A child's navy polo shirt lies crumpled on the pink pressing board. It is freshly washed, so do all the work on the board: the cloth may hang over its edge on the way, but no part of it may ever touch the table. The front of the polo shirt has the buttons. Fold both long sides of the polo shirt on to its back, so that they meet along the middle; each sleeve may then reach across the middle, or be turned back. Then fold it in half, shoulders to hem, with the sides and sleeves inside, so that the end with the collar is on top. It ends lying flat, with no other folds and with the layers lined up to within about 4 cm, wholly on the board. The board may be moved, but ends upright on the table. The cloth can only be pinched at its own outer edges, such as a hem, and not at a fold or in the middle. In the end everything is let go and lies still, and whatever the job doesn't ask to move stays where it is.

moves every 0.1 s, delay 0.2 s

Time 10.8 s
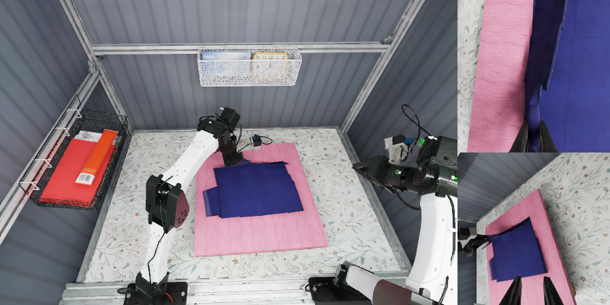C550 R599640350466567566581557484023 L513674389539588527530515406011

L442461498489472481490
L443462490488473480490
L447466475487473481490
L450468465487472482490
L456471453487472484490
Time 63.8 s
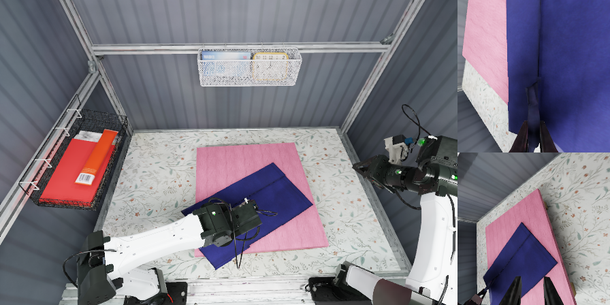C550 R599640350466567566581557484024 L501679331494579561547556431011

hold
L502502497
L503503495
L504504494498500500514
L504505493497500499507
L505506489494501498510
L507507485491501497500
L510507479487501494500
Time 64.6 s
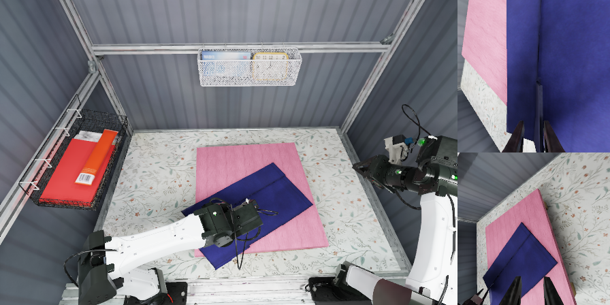C550 R599640350466567566581557484024 L502679330495580560549555432020

L512507475484501493500
L516501469479502491500
L519495465476502489500
L533492465475504484507
L543493466475506482507
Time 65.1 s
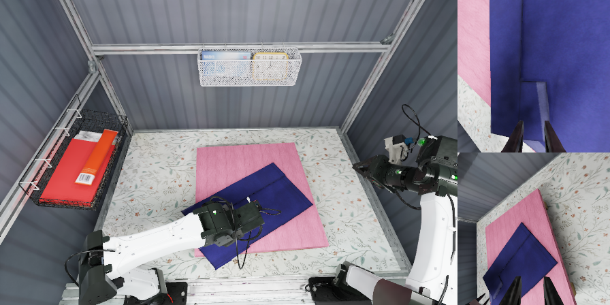C550 R599640350466567566581557484024 L508677324506588547554537425022

L547509470478508482508
L549521474482509482505
L536531480488507487500
L524537485491505492500
L515530490494504495500
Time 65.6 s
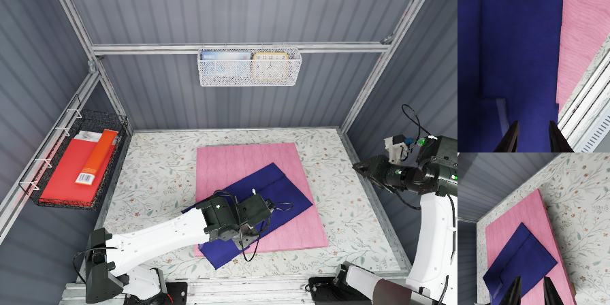C550 R599640350466567566581557484024 L522678317528592527555508417032

L511523493496503496500
L509513494498503497500
L507510494498502498500
L504508494498502499500
L503509493497502500500
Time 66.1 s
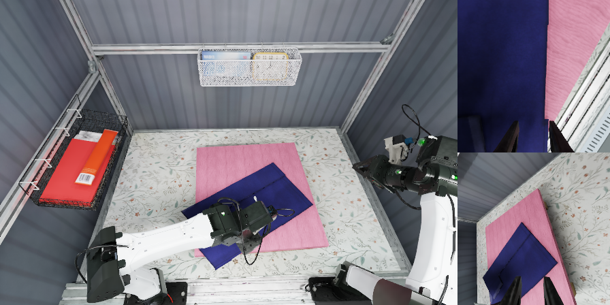C550 R599640350466567566581557484024 L526684316532591525554504416032

L501509493497502500500
L501510492497503501500
L500508493497502501500
L501505496
L501502498
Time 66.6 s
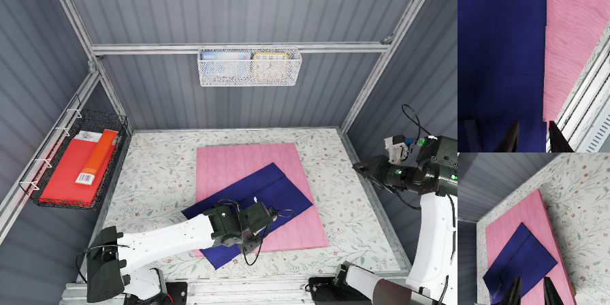C550 R599640350466567566581557484024 L526686315532592523553503415032

hold
hold
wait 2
L503508503501501500500
L506516506
L508520507501502500500
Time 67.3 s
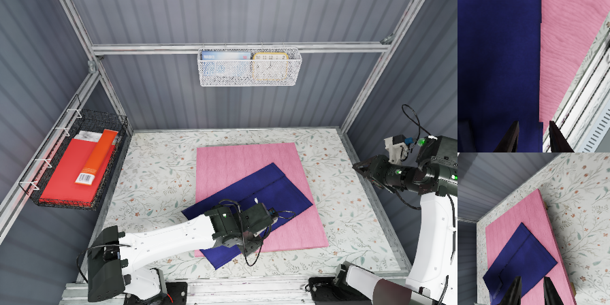C550 R599640350466567566581557484024 L526687314533592522553502415032

L509518509
L510511508501503498500
L509507508501502498500
L506504507
L502504505
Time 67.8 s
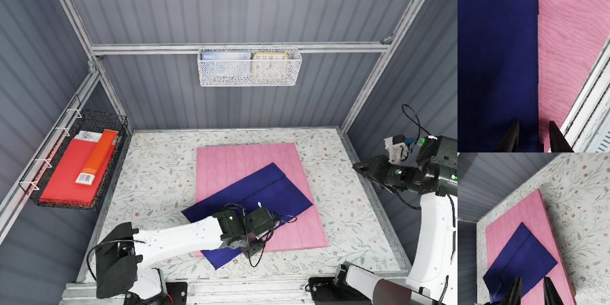C550 R599640350466567566581557484024 L529694315533592521550502414032

L499504504500500500468
L497504503500500501468
L496505502499500502486
L496504502500500502490
L496504501500500502490
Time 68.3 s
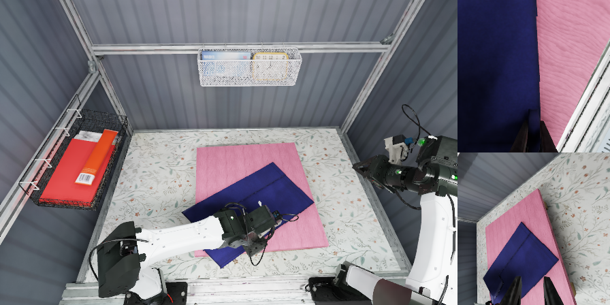C550 R599640350466567566581557484024 L531694316535591522550501414011

L496503500500500502490
L496503499
L496503499
L496503499
L496503499
L496503499
L497503499
L497503499
L497503499
L497503499
L497503499
L497502499
L498502499
L498502499
L498502499
L498502499
L498502499
L498502499
L498502499
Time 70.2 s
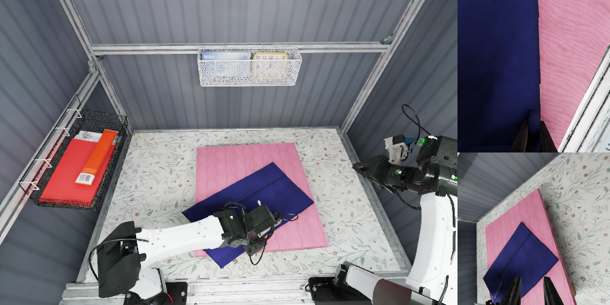C550 R599640350466567566581557484024 L531694316535591522550502413011

L498502499
L498502499
L498502499
L497494501498500501490
L496486502498500500490
L493469506496500499490
L491452509495499497490
L492437512495500493490
L497426514495500489490
L496425518495501487490
L493427520494502486490
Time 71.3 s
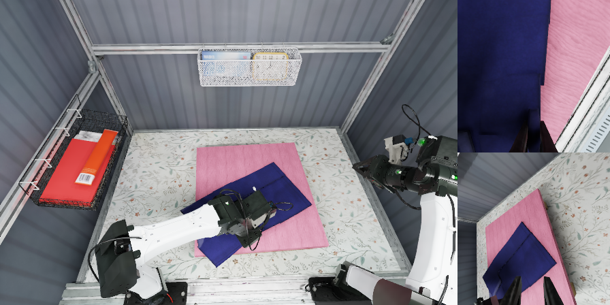C550 R599640350466567566581557484024 L525684321531594514553496415011

L489438526492503486490
L486449530491504487490
L485468535489504486490
L485481536488505485490
L490500529486506482490
